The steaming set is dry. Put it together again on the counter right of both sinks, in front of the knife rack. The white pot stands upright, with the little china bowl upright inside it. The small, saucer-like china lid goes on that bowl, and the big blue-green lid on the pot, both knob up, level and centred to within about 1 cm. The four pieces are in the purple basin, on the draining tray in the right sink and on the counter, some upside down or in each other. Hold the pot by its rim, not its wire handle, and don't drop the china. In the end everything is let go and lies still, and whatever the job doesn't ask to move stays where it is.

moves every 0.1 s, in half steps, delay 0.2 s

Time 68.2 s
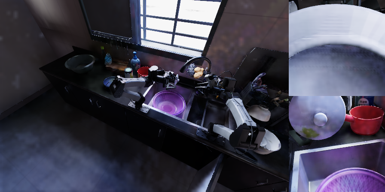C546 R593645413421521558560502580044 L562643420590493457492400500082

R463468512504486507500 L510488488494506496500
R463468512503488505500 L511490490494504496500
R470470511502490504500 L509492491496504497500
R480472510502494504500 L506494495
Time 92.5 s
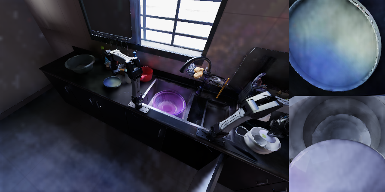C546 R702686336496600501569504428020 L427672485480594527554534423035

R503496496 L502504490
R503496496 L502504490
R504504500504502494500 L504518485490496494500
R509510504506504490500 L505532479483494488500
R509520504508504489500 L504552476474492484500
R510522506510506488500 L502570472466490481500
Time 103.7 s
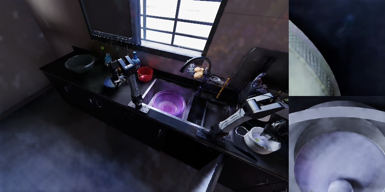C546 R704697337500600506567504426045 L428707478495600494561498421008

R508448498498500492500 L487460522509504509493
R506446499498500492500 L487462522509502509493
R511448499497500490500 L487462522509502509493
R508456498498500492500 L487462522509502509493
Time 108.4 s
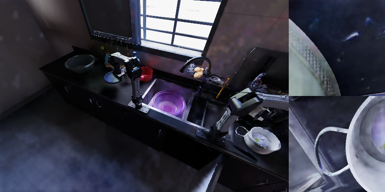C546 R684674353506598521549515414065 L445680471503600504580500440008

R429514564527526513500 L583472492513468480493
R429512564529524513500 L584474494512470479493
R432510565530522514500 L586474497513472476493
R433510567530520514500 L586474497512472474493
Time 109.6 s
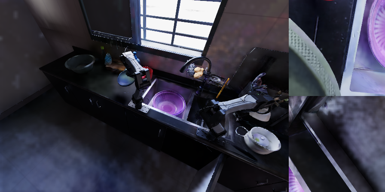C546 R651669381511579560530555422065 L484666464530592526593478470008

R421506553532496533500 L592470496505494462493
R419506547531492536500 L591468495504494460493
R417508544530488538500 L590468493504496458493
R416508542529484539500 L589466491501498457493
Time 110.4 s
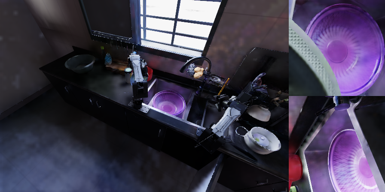C546 R626663396486548586531585457065 L510657458558574533581450469008

R421512526510472542500 L587460468483512453493
R423512525507472541500 L584460462478514453493
R424512522505472540500 L581462457474518453493
R426512522504472538500 L580460455473520455493
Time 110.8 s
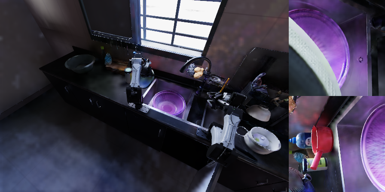C546 R614660401465532588527593477065 L521652454573562529569437464008

R429514520500474536500 L578458450470524457493
R431518519496474533500 L574458447464526460493
R437522521495478530500 L571460444461528462493
R440526523491482527500 L571460444458530465493
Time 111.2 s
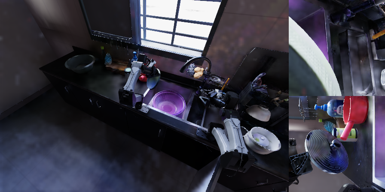C546 R598653403440510579514599498065 L535645447589544515546420461008

R454536528485490519500 L569462445454532471493
R465542533482498513500 L568466448453534477493
R484544530481504507500 L566468449453536481493
R496546524482508504500 L566470449453536486493
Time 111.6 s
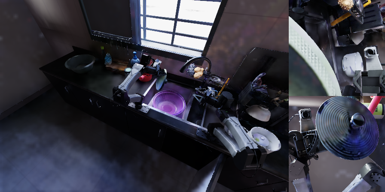C546 R588650404429499570503600504065 L546637439596526495523409466008

R503542519485508501500 L563470444453538488493
R504540516488506499500 L559472444457538490493
R503538514488504499500 L540486460465528497493
R502538513488504499500 L536492464468526503493
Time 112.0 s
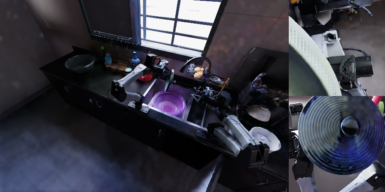C546 R588651405430500571501600501065 L556631432595512472507402479008

R502538513488504499500 L536486464475524499493
R502538513488504499500 L536484464479524497493
R502538513488504499500 L530492467478522500493
R502538513490504498500 L527496473481518503493
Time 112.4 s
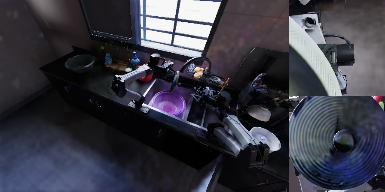C546 R588651405430500571501600501065 L561628427592506460502401490008

R502532513490504498500 L524498477484516504493
R500520509 L520500481487514502493
R498512505 L514500488492510502493
R500510504 L509504491493506504493
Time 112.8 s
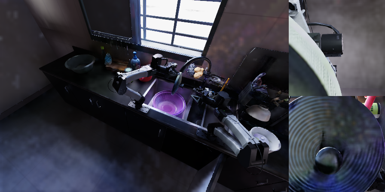C546 R588655407431503572502600497065 L564627424588502453501400496008

R499504503500500500500 L510504497495502503493
R501498502 L508506503496500502493
R503494501503500501500 L508508507497498504493
R502488499504500500500 L509506509499496503493
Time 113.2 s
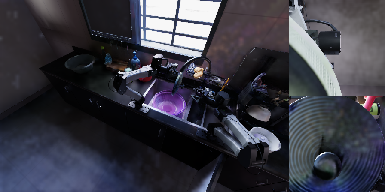C546 R588654407431503572502600498065 L565628424588502452502400499008

R502490499 L508504507
R502490499 L507500505
R502490499 L509500504
R502490499 L509500504
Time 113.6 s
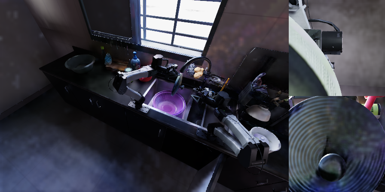C546 R588654407431503572502600498065 L564629424588503452504400500008

R502490499 L509498504
R499490498 L507500505
R499490498 L507498505
R499490498 L509498504
R499490498 L509500504
R499490498 L509498504
R502490499 L507500505
R502490499 L507500505
R499490498 L509500504
R483492506504500503500 L509500504
R467492514503498505500 L509498504
R455504527 L509498504
R456518538493506504500 L507498505
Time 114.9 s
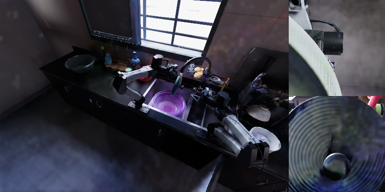C546 R585652407429499570500600502065 L564629424588503452504400500008

R457510544497510504500 L509500504
R461498547500514504500 L509498504
R479498538499514503500 L509500504
R484492535499512503500 L507500505
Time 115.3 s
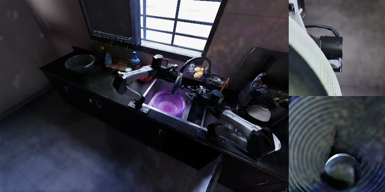C546 R576653412428498569498600502065 L564629424588503452504400500008

R483480533504510504500 L507498505
R481478525504506503500 L509500504
R483476524504504503500 L509498504
R485472523506504504500 L509498504
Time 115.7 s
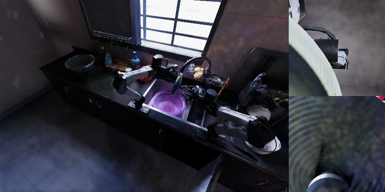C546 R573656416431500572499600498065 L564629424588503452504400500008

R487468518508502503500 L507498505
R487472515505502502500 L507498505
R486474516505502502500 L509498504
R488470513508502503500 L509498504
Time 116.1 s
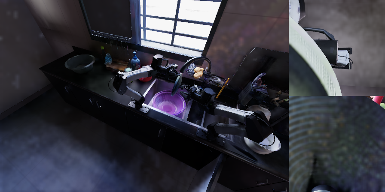C546 R571657419431501573499600498065 L565629424588503452504400500008

R493472508506502504500 L509498504
R496470506506500504500 L507498505
R498476505507502501500 L507498505
R503480505507502501500 L507498505
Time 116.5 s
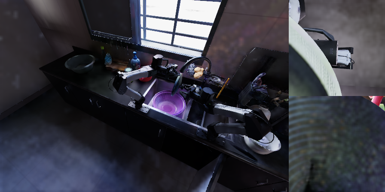C546 R570657420432501573499600498065 L565629424588503452504400500008

R505486506506502499500 L507498505
R505488506 L506498504
R502488504 L509498504
R502488504 L507498505
R502488504 L506498504
R502488504 L506498504
R502488504 L506498504
R502488504 L506498504
R502488504 L506498504
R502488504 L506498504
R501490502 L505498502
R499490503 L504496500
R498490501 L503494501
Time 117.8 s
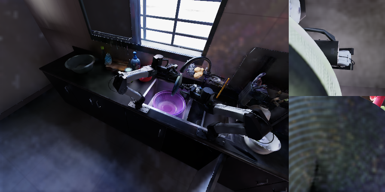C546 R571656420432500574499600499065 L565629424588504453505400501008

R498490501 L503496501
R498490501 L503494501
R498490501 L502494499
R498490501 L502494499
R498490501 L502494499
R498490501 L502494499
R498490501 L502494499
R498480501506500504500 L500494500
R500470500510500506500 L501496502
R500476500509500504460 L500494500
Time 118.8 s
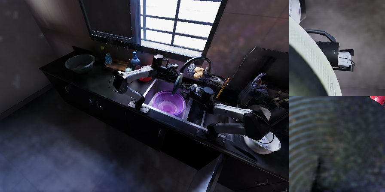C546 R571655420432499574499600501065 L565629425588504453504400500008

R500486500504500503460 L500496500
R498494501500500500460 L500496500
R499490498503500501466
R499490498503500501466
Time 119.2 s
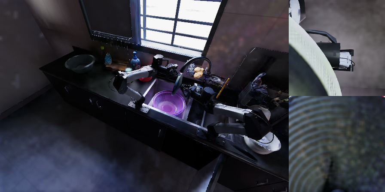C546 R571653420433496574498600503036 L565629425588503453504400500008

R499490498503500501466
R497490499
R497490499
R499490498
R500490500
R499490498
R497490499
R497490499
R499490498
R499490498
R499490498
R499490498
R497490499
R499490498
R500490500 L500498500500500500527
R500490500 L499498498499500498527
R500490500 L499500498500500500518
R500486500 L500510500
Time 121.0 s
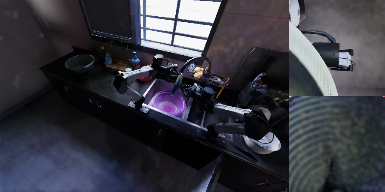C546 R571654421433497574499600502036 L565627425588502453502400499033

R499486498 L500510500
R499486498 L500510500
R508484489502498504490 L495508498496502502500
R519480479500496504490 L490504498498502501500
R534482470496496506490 L485506501
R546482466495498507490 L479506504
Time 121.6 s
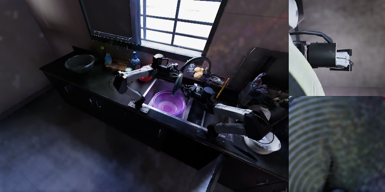C546 R572655420432499574500600500036 L565627425588502453501400498034

R556478461490498507490 L472506507
R559478457486498507490 L470510506
R559480453481500507490 L468512507497504504500
R555472450484500508490 L468516507497504504500
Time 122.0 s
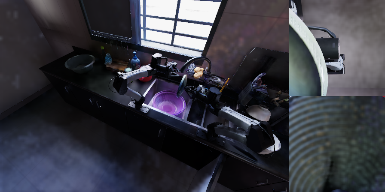C546 R583656415435508576501600491036 L563626427589501454500400497034

R554468446487504506490 L468516507496504504500
R554470446488506504490 L469518504496504504500
R551476445488510499490 L472520503494506505500
R550480448489514496490 L477520503494506505500
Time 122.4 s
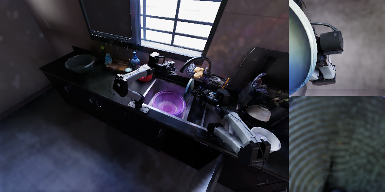C546 R593658408441519578499597475036 L559626429589501455500400497034

R549482451491516491490 L484520499494504505500
R551482454494520487490 L489520496494504505500
R551484459492522484490 L493518495496504504500
R551486463490522480490 L494520496494502505500
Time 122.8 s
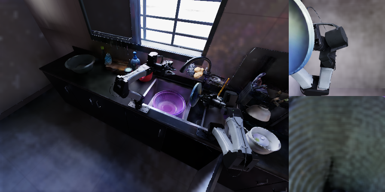C546 R607662399456536582495590457036 L556626430589501454500400498034

R551484468491520478490 L495518498496502504500
R551484472489520474490 L495518498496502504500
R553484476488518472490 L495518498496502504500
R556484474486516471490 L495516498496502504500
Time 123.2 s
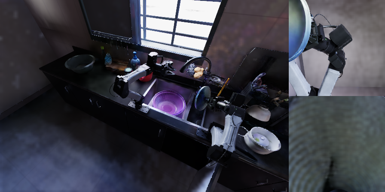C546 R617663392477551583492584446036 L556626430589502454501400498034

R565488474480516470490 L496516500496500504500
R568488475478512469490 L497514499
R569486472477508471490 L497514499
R573490468474510475490 L496514500
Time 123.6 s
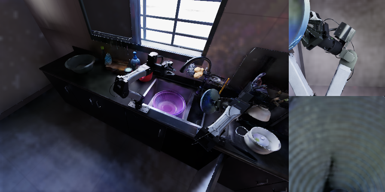C546 R628663386497565576489575435036 L556626430589502454501400498034

R575492467475506477490 L496514500
R573494463475504481490 L497514499
R570496461477504485490 L497514499
R571496458478504487490 L496514500496500504500
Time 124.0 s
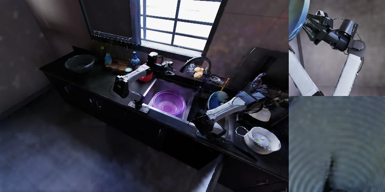C546 R639662380510575565488566426036 L556626430589502454501400498034

R570498456479504488490 L496514500496500504500
R570498456479504490490 L497512499
R545500473488500495490 L497510499
R547498470488500495490 L497510499
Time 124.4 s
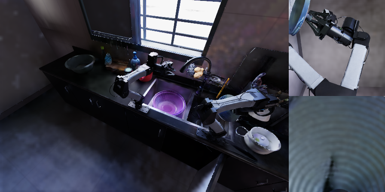C546 R653662372518584552486554417036 L556627430589502454502400498034

R554498464487504493490 L496510500
R567498455485506492490 L497510499
R568502453484506495490 L497508499
R567500451482506496490 L497508499
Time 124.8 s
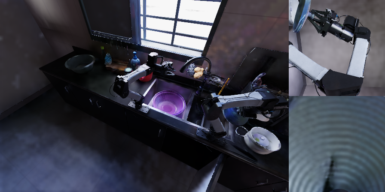C546 R662662365522587544485547413036 L556627430589503454502400499034

R567498451481506494490 L497508499
R569500450481506494490 L497508499
R566496449479504495490 L497508499
R568498448479504497490 L497508499
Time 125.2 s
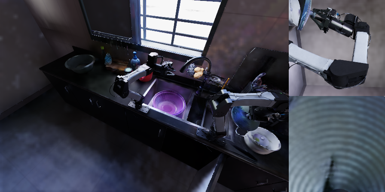C546 R673663358524591535483539410036 L556627430589503454502400499034

R568498448479504497490 L498508501
R570498447477502498490 L498508501
R568498448477502498490 L498510501
R570498447475500499490 L500510500
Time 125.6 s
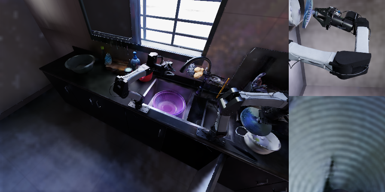C546 R684663350526594524482529406036 L556627430589503454502400499034

R570498447473500500490 L500508500
R568502448474498502490 L500510500
R566504449474498502490 L500510500
R555514457477496503490 L500510500
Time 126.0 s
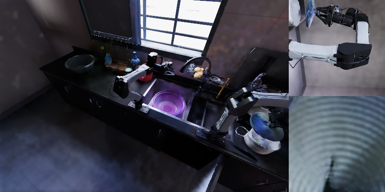C546 R698664341525596511483516403036 L556627430589503454502400499034

R546520463479498504490 L500510500
R526514476486498503490 L500510500
R513520485490500503490 L500510500
R504522491493500504490 L500510500
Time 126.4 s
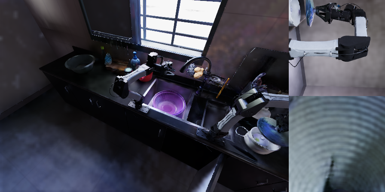C546 R705668336522597503485506401036 L556627430589503454502400499034

R499528494495500507490 L500508500
R491538496496502511490
R490538498498502510490
R488538499498502510490
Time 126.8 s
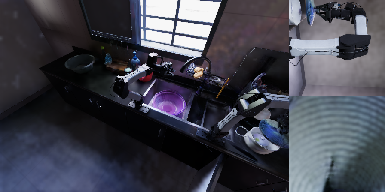C546 R707668335524597500486504401036 L556628430588503453503400500034

R488536499500502509490
R489536501500502509490
R487532502500502509490
R489526501500502509490
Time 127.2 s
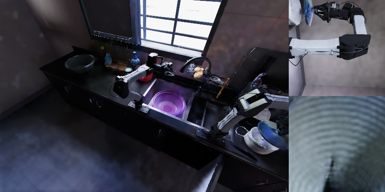C546 R707671335522597500486503401036 L556628430588503453503400500034

R489522501499502507490
R489522496499502507490
R490524494501502506490
R490524494501502506490
R490522498502502508490
